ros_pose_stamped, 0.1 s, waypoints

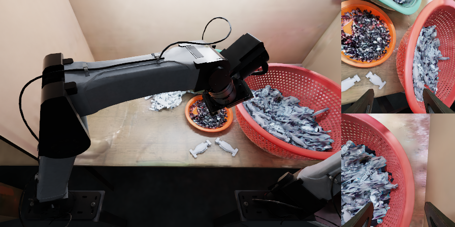R 308 -607 225, 50 -2 -86, 10 -99 9, 74. L 250 -182 198, 39 -46 -80, 13 -83 54, 70. Camera -80 -4 568, 61 0 -79, 0 -100 0
right_pose: {position: {x: 0.3081, y: -0.6071, z: 0.2255}, orientation: {x: 0.964, y: 0.061, z: 0.258, w: 0.029}}
right_gripper: {position: 0.0736}
left_pose: {position: {x: 0.2498, y: -0.1818, z: 0.1979}, orientation: {x: 0.941, y: 0.117, z: 0.176, w: 0.265}}
left_gripper: {position: 0.0703}

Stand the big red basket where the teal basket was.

right_pose: {position: {x: 0.3058, y: -0.6279, z: 0.2017}, orientation: {x: 0.966, y: 0.078, z: 0.242, w: 0.036}}
right_gripper: {position: 0.0728}
left_pose: {position: {x: 0.2475, y: -0.2001, z: 0.1937}, orientation: {x: 0.938, y: 0.118, z: 0.176, w: 0.274}}
left_gripper: {position: 0.0696}
